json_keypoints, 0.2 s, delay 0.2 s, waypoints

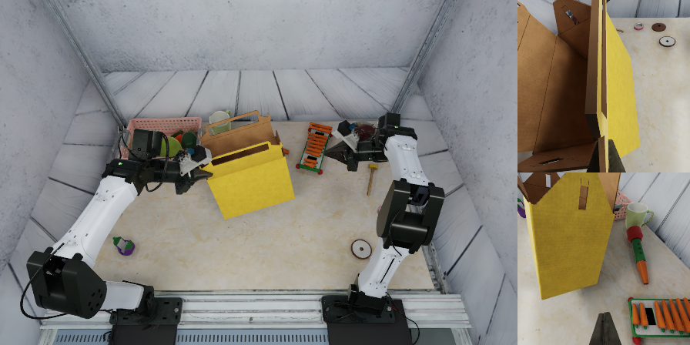R 409 -238 224, 28 86 -43, 95 -31 -1, 0. L 312 115 265, 29 -79 -55, -96 -25 -14, 2. Camera -140 -36 950, 55 1 -83, 0 -100 -2
{"right": {"points": [375.8, -340.9, 275.3, 399.9, -234.7, 223.9, 418.9, -241.0, 223.7]}, "left": {"points": [277.5, 209.3, 330.2, 301.0, 112.0, 263.1, 322.5, 117.6, 266.2]}}

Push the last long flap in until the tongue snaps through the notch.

{"right": {"points": [376.1, -341.0, 275.2, 399.8, -234.7, 223.9, 418.9, -240.9, 223.7]}, "left": {"points": [272.1, 191.2, 306.4, 295.8, 102.8, 228.2, 314.3, 103.2, 235.8]}}
